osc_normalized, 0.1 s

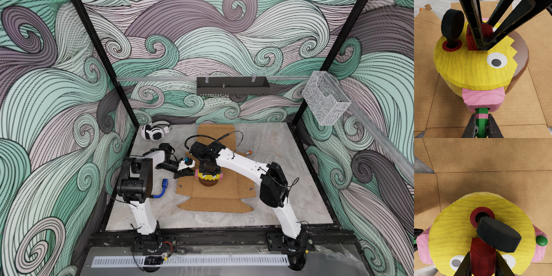R 302 55 111, 23 4 -97, -6 -100 -5, 22. L 313 146 78, -6 -83 -56, -100 8 -2, 12. Camera -128 62 890, 65 0 -76, -1 -100 -1

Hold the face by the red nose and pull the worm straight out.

[-0.001, -0.011, -0.003, 0.013, -0.003, 0.003, 1.00, 0.003, 0.055, -0.001, -0.006, 0.003, -0.002, 1.00]
